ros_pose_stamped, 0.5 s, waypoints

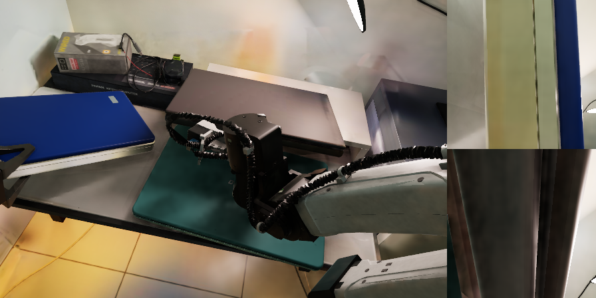R 319 -184 130, 91 -33 -27, 25 -10 96, 27. L 314 212 99, 74 -63 -25, 12 -24 96, 40. Camera -64 5 538, 62 -22 -75, -20 -97 11
right_pose: {position: {x: 0.3190, y: -0.1837, z: 0.1300}, orientation: {x: 0.653, y: 0.455, z: 0.350, w: 0.494}}
right_gripper: {position: 0.0267}
left_pose: {position: {x: 0.3142, y: 0.2118, z: 0.0986}, orientation: {x: 0.733, y: 0.295, z: 0.286, w: 0.542}}
left_gripper: {position: 0.0397}

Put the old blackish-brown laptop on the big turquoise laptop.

right_pose: {position: {x: 0.2809, y: -0.1706, z: 0.1850}, orientation: {x: 0.669, y: 0.376, z: 0.393, w: 0.507}}
right_gripper: {position: 0.0000}
left_pose: {position: {x: 0.3189, y: 0.2149, z: 0.1086}, orientation: {x: 0.732, y: 0.272, z: 0.312, w: 0.541}}
left_gripper: {position: 0.0000}
